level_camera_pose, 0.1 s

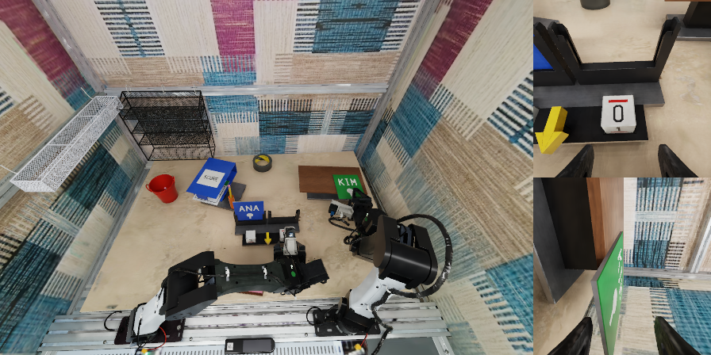R 347 676 481, 5 10 99, -1 -99 10, 59. L 72 734 303, 0 53 85, 100 -2 1, 60. Camera 784, -1 76 65, 100 1 0
R587669370505510599499401510059 L518683326500553585600498501060

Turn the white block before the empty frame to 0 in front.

R587670370505510599500401510060 L517684327498552585600501502060
